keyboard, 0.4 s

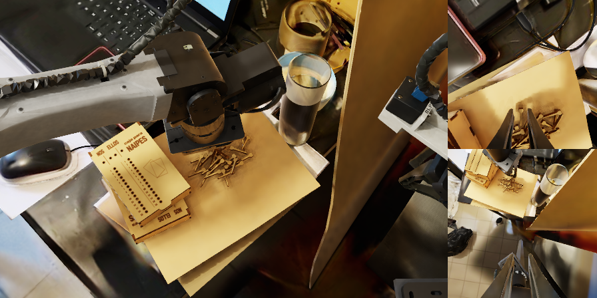R 212 527 221, -40 87 29, 57 0 82, 24. L -28 682 347, 0 96 27, 97 -6 21, 21. Camera 748, 0 90 43, 100 0 0

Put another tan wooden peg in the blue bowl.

L> w1
